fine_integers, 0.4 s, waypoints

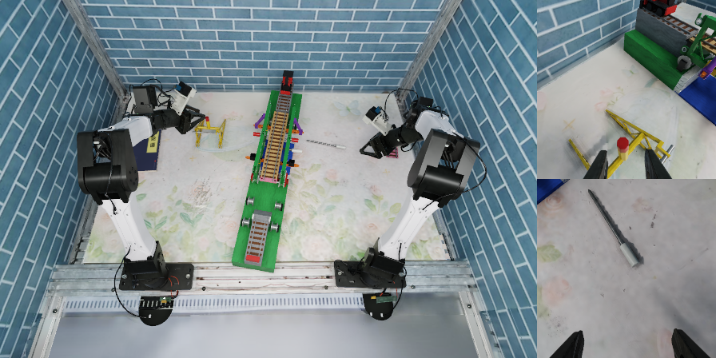R 411 -355 90, 31 49 -82, 69 -71 -16, 68. L 500 219 141, 55 -70 -45, -76 -65 7, 30. Camera -171 13 890, 49 -3 -87, -1 -100 2
41138,-35495,9035,-25150,-9531,-6837,6799,50027,21907,14140,21289,-9331,12624,3042

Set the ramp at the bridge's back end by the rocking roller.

42681,-40466,9418,-28395,-5138,-7394,6846,50037,22024,13873,21389,-9312,12530,3064
